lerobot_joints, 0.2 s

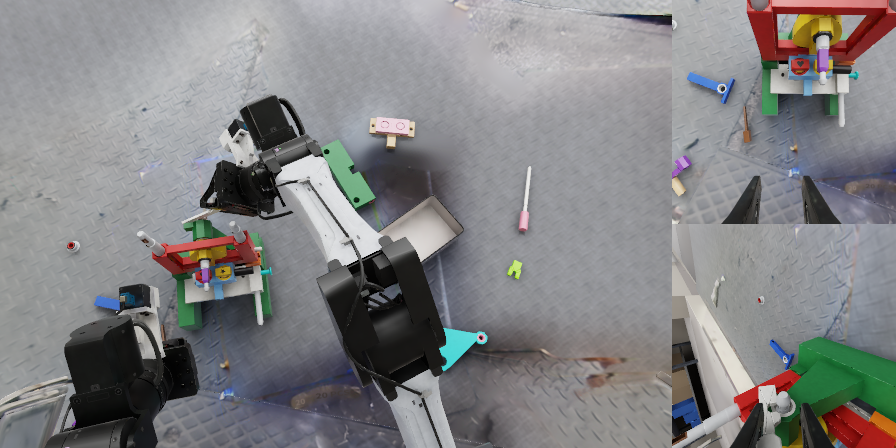R joints 9 135 109 -38 -45 29, 511 42 185, 18 75 -63, -7 -63 -77, 28. L joints -5 71 44 -35 2 2, 297 138 212, 48 -6 -87, -12 -99 0, 31. Camera 165 -64 875, 34 -10 -93, -29 -96 0
{"right_j1.pos": 9.3, "right_j2.pos": 135.5, "right_j3.pos": 109.0, "right_j4.pos": -38.1, "right_j5.pos": -45.3, "right_j6.pos": 28.6, "right_grip.pos": 30, "left_j1.pos": -4.7, "left_j2.pos": 70.6, "left_j3.pos": 44.4, "left_j4.pos": -34.6, "left_j5.pos": 1.6, "left_j6.pos": 1.6, "left_grip.pos": 33}

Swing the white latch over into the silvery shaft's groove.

{"right_j1.pos": 7.8, "right_j2.pos": 136.9, "right_j3.pos": 108.3, "right_j4.pos": -39.7, "right_j5.pos": -45.5, "right_j6.pos": 25.6, "right_grip.pos": 29, "left_j1.pos": -4.7, "left_j2.pos": 70.6, "left_j3.pos": 44.4, "left_j4.pos": -34.6, "left_j5.pos": 1.6, "left_j6.pos": 1.6, "left_grip.pos": 34}
